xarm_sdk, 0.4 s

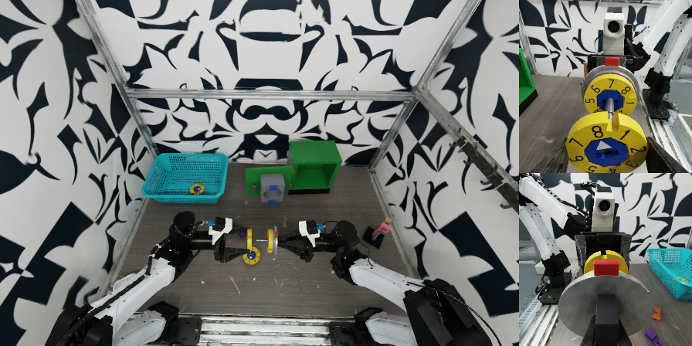R 211 -39 238, -1 100 1, 100 1 -1, 14. L 211 68 243, 6 -100 -8, -100 -6 4, 67. Camera -60 27 873, 65 0 -76, 2 -100 1
right.set_servo_cartesian([210.8, -38.7, 238.4, -50.8, -89.0, -38.7])
right.set_gripper_position(126)
left.set_servo_cartesian([210.6, 68.0, 243.1, 154.5, -85.1, -61.1])
left.set_gripper_position(607)

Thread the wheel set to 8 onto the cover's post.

right.set_servo_cartesian([211.2, -37.8, 235.7, -78.8, -88.7, -10.7])
right.set_gripper_position(0)
left.set_servo_cartesian([208.3, 59.2, 249.9, 157.3, -85.3, -65.3])
left.set_gripper_position(540)
